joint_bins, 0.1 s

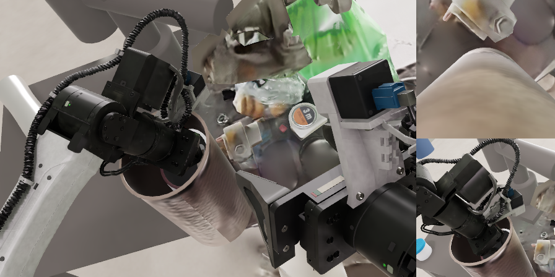R joints -6 62 110 -76 -54 -1, 180 -107 484, 61 74 -28, 65 -67 -37, 94. L joints -21 89 95 -79 0 1, 300 107 227, 26 -11 -96, -37 -93 0, 31. Camera 19 -172 846, 42 34 -84, 16 -94 -30

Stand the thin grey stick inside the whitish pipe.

128 128 128 128 128 128 255 128 127 127 128 128 128 87
